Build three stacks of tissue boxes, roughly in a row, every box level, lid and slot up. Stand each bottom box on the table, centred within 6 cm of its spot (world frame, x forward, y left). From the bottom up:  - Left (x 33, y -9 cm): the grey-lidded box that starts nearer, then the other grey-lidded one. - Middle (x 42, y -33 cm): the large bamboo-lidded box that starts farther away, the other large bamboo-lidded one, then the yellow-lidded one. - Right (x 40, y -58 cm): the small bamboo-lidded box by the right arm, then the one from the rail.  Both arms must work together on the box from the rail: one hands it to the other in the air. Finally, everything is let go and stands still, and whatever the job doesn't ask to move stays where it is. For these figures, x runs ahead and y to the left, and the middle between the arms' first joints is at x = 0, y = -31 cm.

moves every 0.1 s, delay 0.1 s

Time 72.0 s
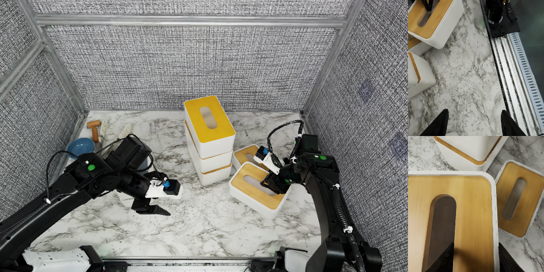C550 R557679352460585533563500577049 L480659318567574493482507402061

R514476522505508509490 L488520491490497510500
R511478526506509509490 L488520491491497510500
R511479532506511509490 L488520491491498510500
R516479539506514508490 L487520491491498510500
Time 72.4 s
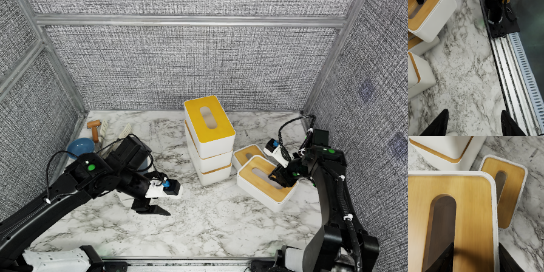C550 R564679358463585537571501570049 L480659318567574493482507402061

R512481548507516507490 L487520492491497510500
R505483552507517506490 L488520491490497510500
R500485554507518506490 L488520491490497510500
R493490554508516506490 L488520491491498510500
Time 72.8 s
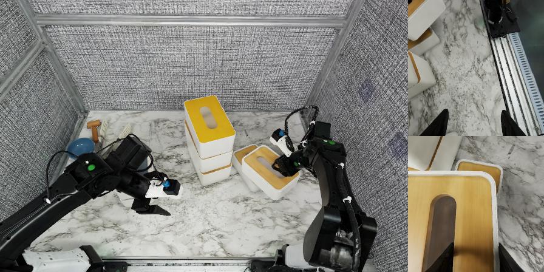C550 R569680370469585542582501558049 L480659318567574493482507402061

R488493551508515506490 L488520491491498510500
R487494547509513505490 L488520491491498510500
R490489536509509505490 L487520491490497510500
R494492528509506505490 L488520491490497510500
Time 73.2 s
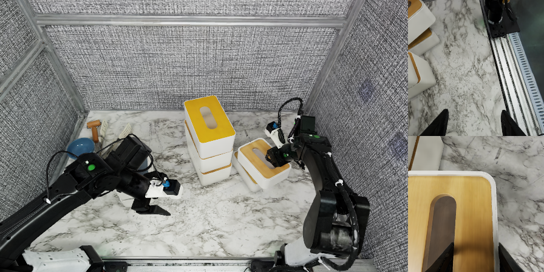C550 R566685380475585546588500548049 L480659318567574493482507402061

R496495521508504506490 L488520491490497510500
R494500518507503506490 L488520491491497510500
R492503515506502506490 L488520491491498510500
R492498514506500505490 L487520491491498510500
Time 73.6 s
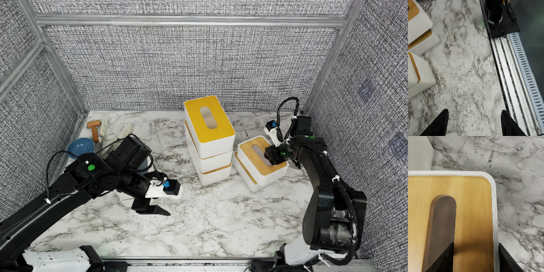C550 R567688382477585548590500543049 L480659318567574493482507402061

R492494514507500505490 L487520492491497510500
R493492514507499505490 L488520491490497510500
R493495512507499506490 L488520491490497510500
R492496511506499506490 L488520491491497510500
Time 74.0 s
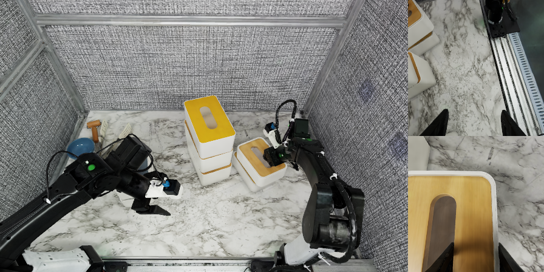C550 R567690383478584549590499543049 L480659318567574493482507402061

R492497511506499506490 L488520491491498510500
R492497509505499505490 L488520491491498510500
R493496508504499505490 L487520492491497510500
R493496506503498505490 L488520491490497510500
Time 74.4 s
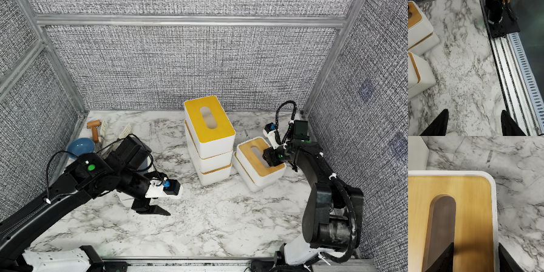C550 R566691384477583551591499543049 L480659318567574493482507402061

R493495506503498505490 L488520491490497510500
R493495506503498505490 L488520491491498510500
R493495505503498505490 L488520491491498510500
R493495505502498505490 L487520491491498510500
R493495505502498505490 L488520491490497510500
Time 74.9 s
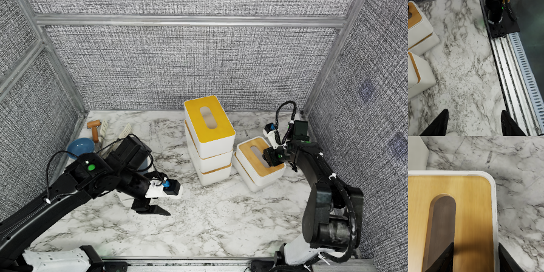C550 R566691384477583551590499543049 L480659318567574493482507402061

R493495505502498505490 L488520491490497510500
R493495505502498505490 L488520491490497510500
R493495505502498505490 L488520491491498510500
R493495505502498505490 L488520491491498510500
R493495505502498505490 L488519492491498509500
R493495505502498504490 L489519493492498509500
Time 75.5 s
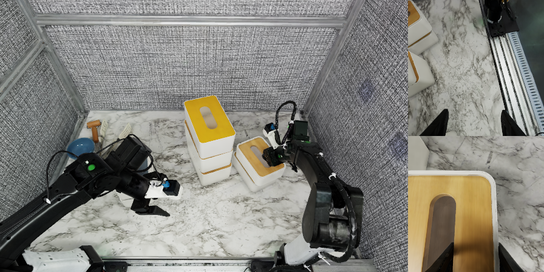C550 R566691385476582551590499543049 L479659317566575492482506402061

R495494504502499504490 L490518493492498508500
R496493504502499503490 L490518494492498508500
R496493503502499502490 L490518494492498508500
R496493503502499502490 L490518494492498508500
R496493503502499502490 L490518493492498508500
R496493503502499502490 L490518493492498508500
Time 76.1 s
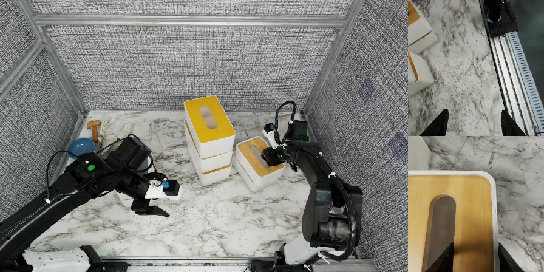C550 R566692385475582551590500543049 L479659317566575492482505402061

R496493503502499502490 L491517494493498508500
R497494503502499502490 L492517495493498507500
R497494503502500502490 L492516495493498507500
R498494503 L492516495493498507500
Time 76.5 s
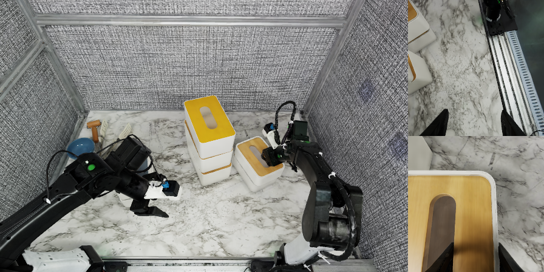C550 R565691385474582551590501544049 L478660317565575492482505402061

R498494503 L492516495494498507500
R499494503 L493516496494498507500
R499494503 L493516496494498507500
R499494503 L493516496494498507500
R499494503 L493516496494498507500
R499494503 L493516496494498507500
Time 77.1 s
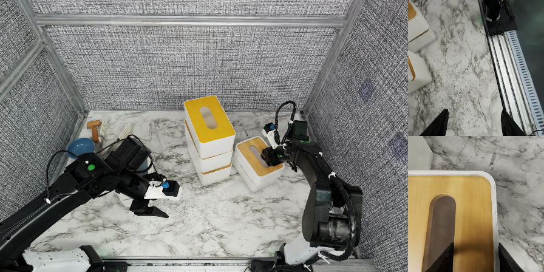C550 R565691385474582551590502543049 L478660317565576491482504402061

R499494503 L493515496494498506500
R499495503 L494511497496498505500
R500495503 L496505499498499503500
R500495503 L498502500
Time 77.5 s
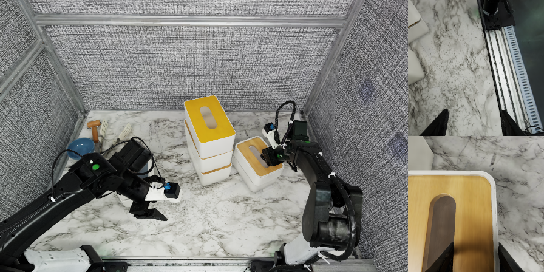C550 R565691385473582551590502543049 L477663316561578488483498401061

R500495503 L498502500
R501495503
R501495503
R501495503
R500499505
R499503506
R499507507
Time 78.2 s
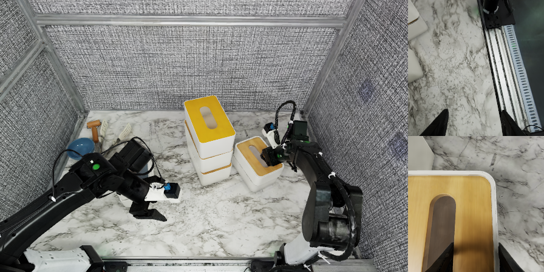C550 R564691385473581552590502543049 L477664316560579488483498401061

R498511507
R499511505500501500521
R500510502500501500521
R501508499499501499517
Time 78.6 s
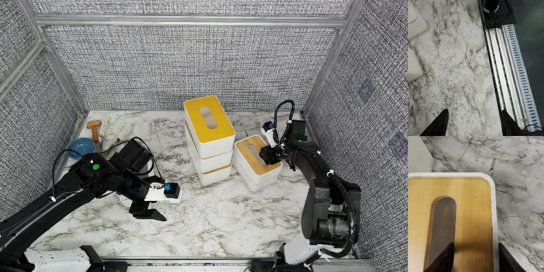C550 R563691388472579555590501544068 L476664316560579488483498401061

R502510496497501499500
R502510493496501498500
R503508493496501498500
R505501489496501498500
R507494485496501498500
R510480477496501498500
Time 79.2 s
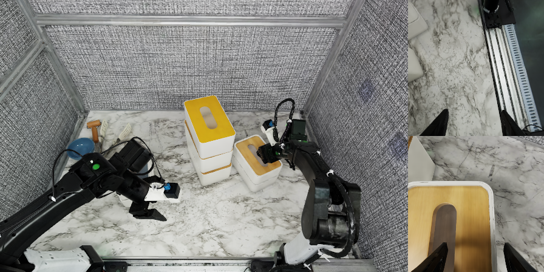C550 R563689389471578556590502544068 L476664316560579488483498401061

R513469470495501498500
R516464466495500497500
R517467463494500497500
R514481464491500498500
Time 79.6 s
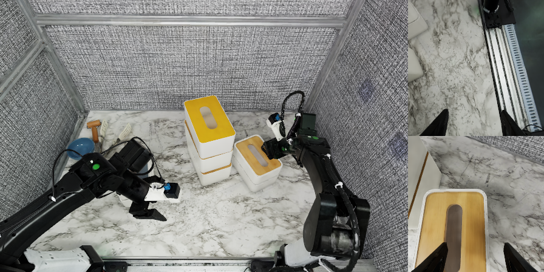C550 R566673385472575560590499543068 L476664316560579488483498401061

R510492467490499498500
R507504474490499498500
R505511479490499498500
R504513483492500498500
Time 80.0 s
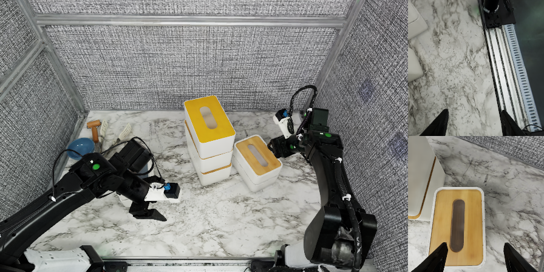C550 R567668380471577557590501544068 L476664316560579488483498401061

R505512486493500498500
R506511488494501498500
R506510488494501497500
R506510489495501497500
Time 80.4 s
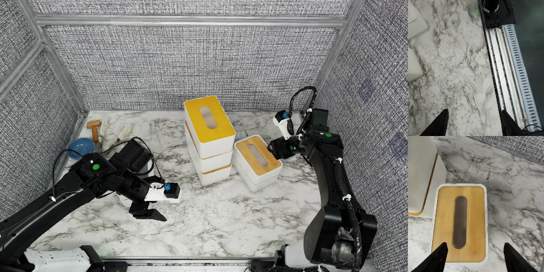C550 R567668379471577556590502544068 L476664316560579488483498401061

R506510489495501497500
R506510489495501497500
R506510489495501497500
R506510489495501497500
R506510489495501497500
R506510490495501497500
R506510492496501498500
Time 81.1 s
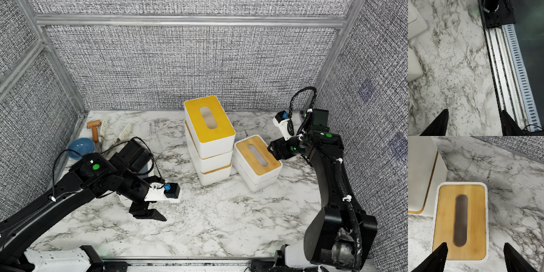C550 R568669378472578555590502544068 L476664316560579488483498401061

R504509494496501498500
R503508496497500499500
R502508496497500499500
R502507497
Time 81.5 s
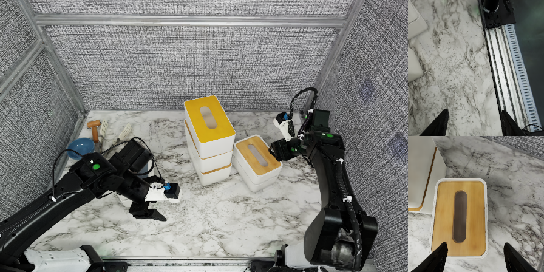C550 R568669377472579554590501544068 L476664316560579488483498401061

R502507497
R502507497
R502507498
R502507498
R502507498
R502507498
R502507498
R502506498
R501506498
R501505498
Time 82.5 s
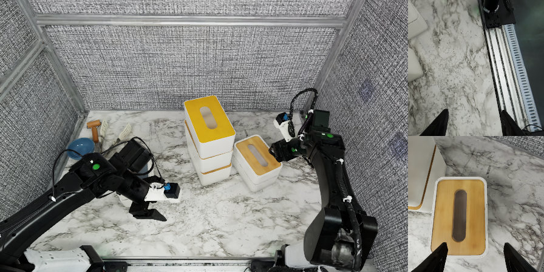C550 R569670377472580554590501544068 L476664316560579488483498401061

R500505499
R500504499
R500504499
R500504499
R500504499
R500504499
R500504499
R500504500
R500503500
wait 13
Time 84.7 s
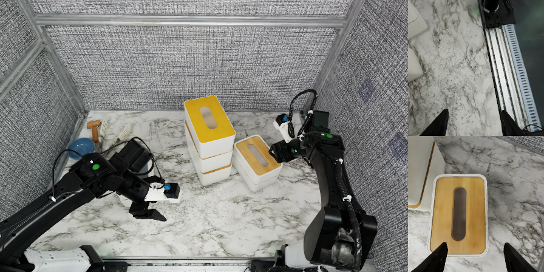C550 R569671376473580553590502544068 L476664316560579488483498401061

done
